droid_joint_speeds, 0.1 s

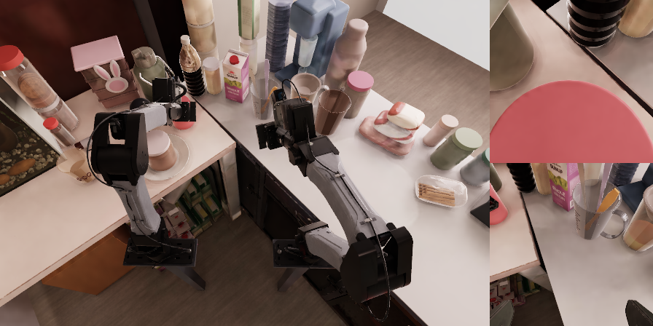R joints 19 59 48 -26 0 0, 311 -115 206, 76 25 -60, 32 -95 0, 92. L joints -1 108 66 -6 0 0, 488 210 70, 67 -1 -74, -2 -100 -1, 91. Camera -190 -46 849, 51 2 -86, 1 -100 -1

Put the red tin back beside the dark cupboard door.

[0.00, 0.00, 0.00, 0.00, 0.00, 0.00, 0.00, 0.01, 0.01, 0.02, -0.03, 0.01, -0.04, 0.44]
